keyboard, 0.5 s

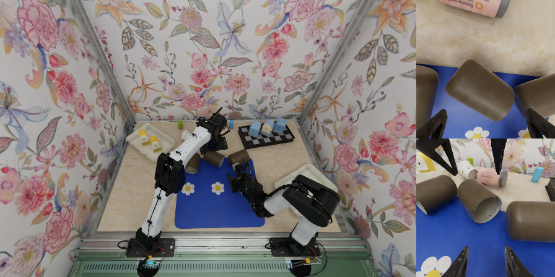R 111 812 444, -45 30 84, 88 0 47, 40. L 24 767 559, 10 97 24, 97 -15 17, 91. Camera 883, -1 77 64, 100 1 0

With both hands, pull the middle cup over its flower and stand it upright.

R> x1 L> d1 f12 s4 k1 q40 l4
